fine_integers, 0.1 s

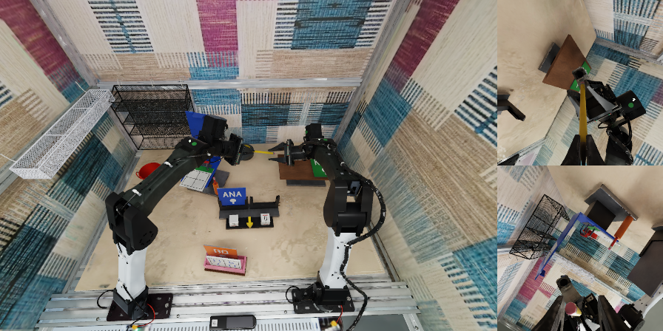R 480 -164 211, 23 92 -32, -83 2 -56, 34. L 445 -79 270, 36 -79 -50, 48 -31 82, 7. Camera -66 -59 784, 65 -1 -76, -3 -100 -1
47995,-16412,21113,-15923,10816,4709,3420,44451,-7904,27017,19578,7568,710,682

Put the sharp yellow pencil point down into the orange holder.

48379,-16261,20694,-15960,10828,4511,3522,44448,-7909,27014,19580,7569,712,0
